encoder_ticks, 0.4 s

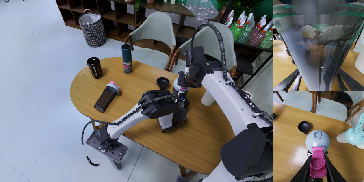R joints 34 102 98 -53 12 13, 396 -12 228, 56 13 -82, 28 -96 4, 33. L joints -46 141 58 85 -59 -1, 434 -8 62, 97 23 2, 23 -97 5, 76. Camera -119 3 714, 56 28 -78, 46 -89 0
2433,3205,3160,1448,2185,2198,33,1523,3650,2712,3014,1371,2038,76

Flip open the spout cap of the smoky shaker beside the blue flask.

2433,3200,3169,1428,2181,2193,31,1536,3660,2719,2981,1385,2040,50
